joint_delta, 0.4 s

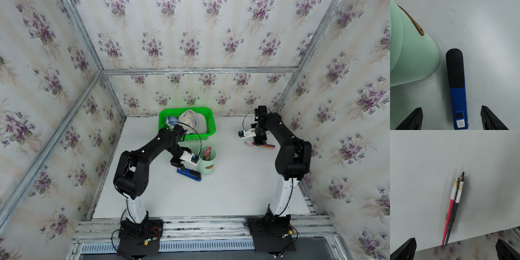R joints 0 119 102 -60 9 -90, 455 -333 111, 24 -16 -96, 97 0 24, 88. L joints -24 107 83 -66 28 94, 283 92 108, -18 -43 -89, -89 46 -4, 64. Camera -122 61 888, 64 -2 -77, -2 -100 1

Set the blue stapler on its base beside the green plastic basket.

R499503500500501497500 L502521516457496549501
